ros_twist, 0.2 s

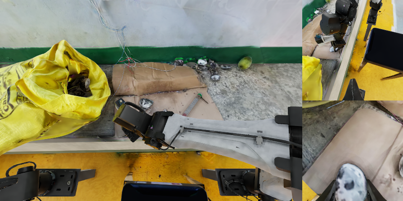R 208 69 27, 32 40 -86, 69 -72 -8, 47. L 36 235 291, 21 -75 -63, -96 -27 0, 0. Camera 68 -5 547, 43 -1 -90, 0 -100 1

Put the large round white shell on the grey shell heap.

right_twist: {linear: {x: -0.011, y: -0.018, z: 0.070}, angular: {x: 0.13, y: -0.05, z: 0.04}}
right_gripper: {position: 0.045}
left_twist: {linear: {x: 0.000, y: 0.000, z: 0.000}, angular: {x: 0.00, y: 0.00, z: 0.00}}
left_gripper: {position: 0.000}
